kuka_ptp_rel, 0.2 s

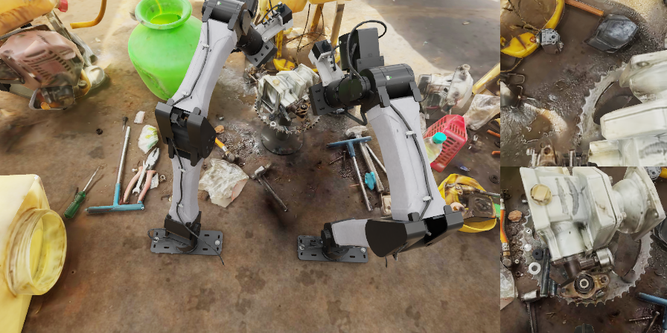R joints 15 73 95 -74 -6 -8, 286 -113 319, 55 27 -79, 43 -90 0, 0. L joints -18 117 139 -76 21 30, 439 2 303, 40 -50 -77, -81 -58 -4, 0. Camera -198 37 855, 47 0 -88, 4 -100 2

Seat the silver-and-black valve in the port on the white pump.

L: PTP_REL {A1 0.24, A2 0.41, A3 3.31, A4 -2.21, A5 0.76, A6 -0.42}
